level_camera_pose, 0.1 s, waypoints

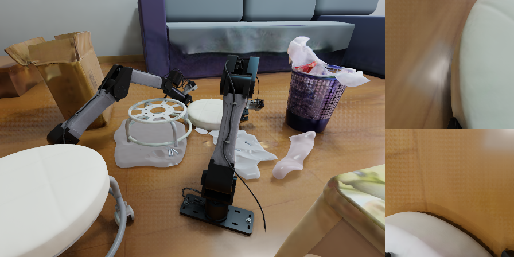R 228 446 916, 6 81 59, 9 58 -81, 92. L -1 455 1039, 69 65 31, 53 -17 -83, 0. Camera 488, 0 50 86, 100 0 0
R557612479506581559509558419092 L500614510569565531553483417000

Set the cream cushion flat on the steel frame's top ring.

R550606482499578563508562422092 L503610507571565527550481415000
